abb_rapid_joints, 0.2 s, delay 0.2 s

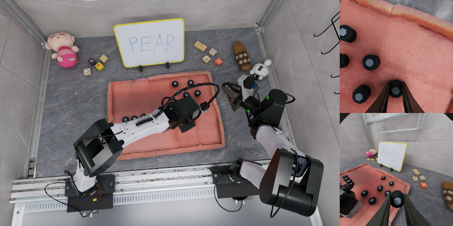R joints -21 75 22 34 -58 -16, 331 -276 158, 77 61 -18, 62 -79 -2, 28. L joints -60 123 86 -30 2 7, 243 -128 24, 17 -38 -91, -92 -39 -1, 28. Camera 26 -27 827, 30 -2 -95, -8 -100 0
T_ROB_R: MoveAbsJ [-21.4,75.2,21.7,34.1,-58.2,-15.5], vmax, fine, tool0;
T_ROB_R: g_MoveTo 27.9;
T_ROB_L: MoveAbsJ [-60.3,122.6,86.0,-29.6,1.6,6.9], vmax, fine, tool0;
T_ROB_L: g_MoveTo 27.7;

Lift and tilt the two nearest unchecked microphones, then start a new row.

T_ROB_R: g_MoveTo 17.4;
T_ROB_L: MoveAbsJ [-60.1,118.8,89.7,-35.5,2.6,7.0], vmax, fine, tool0;
T_ROB_L: g_MoveTo 16.8;
